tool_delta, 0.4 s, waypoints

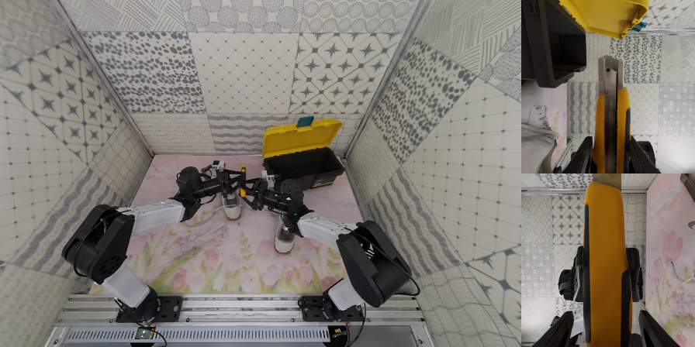R -64 554 376, -93 2 36, 1 100 -2, 65. L -67 556 431, 92 1 38, 0 -100 2, 33. Camera 800, 0 78 63, 100 -1 0

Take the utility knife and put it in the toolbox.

R504500500500503500435 L500501500500500500467
